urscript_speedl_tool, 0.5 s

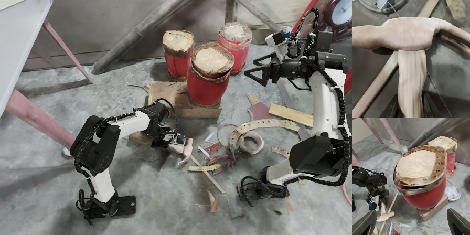R 253 492 508, -82 35 45, 54 25 80, 93. L -50 837 362, 44 89 -16, -30 -2 -95, 33. Camera 862, -2 85 53, 100 3 0

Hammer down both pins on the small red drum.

speedl(in_tool([0.000, 0.000, 0.000, 0.00, 0.00, 0.00]), a=5) # right
rq_move(1) # right
speedl(in_tool([0.005, -0.003, -0.002, 0.02, 0.02, 0.02]), a=5) # left
rq_move(108) # left
